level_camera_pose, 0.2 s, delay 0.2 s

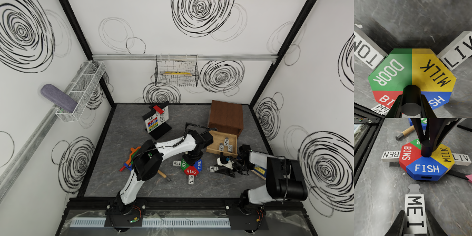R 234 839 320, -85 52 4, 3 -2 100, 26. L 92 825 357, 0 100 0, 77 0 63, 26. Camera 894, 1 77 64, 100 -1 0
R558710330415552504503498600026 L523706339500600500577500563026

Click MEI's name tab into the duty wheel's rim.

R558708336412547509509499600019 L523706339500600500577500563019
